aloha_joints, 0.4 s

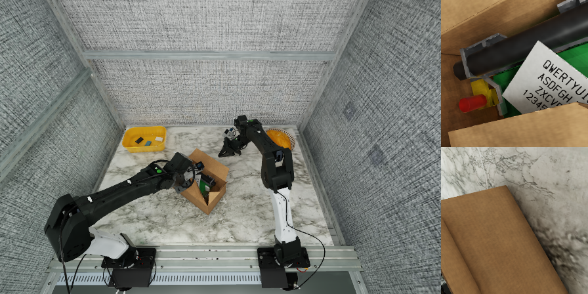R joints 15 134 120 -68 -47 11, 431 -58 128, -10 72 -68, 10 -68 -73, 0. L joints -41 83 60 -38 -14 22, 290 101 143, 51 -13 -85, -76 -52 -38, 0. Camera -125 -52 873, 63 -1 -78, 0 -100 0
[-0.719, 1.447, 1.051, -0.667, -0.244, 0.392, 0.00, 0.264, 2.333, 2.088, -1.185, -0.815, 0.187, 0.00]

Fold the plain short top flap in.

[-0.559, 1.451, 1.276, -0.869, -0.141, 0.574, 0.00, 0.259, 2.331, 2.093, -1.189, -0.843, 0.186, 0.00]
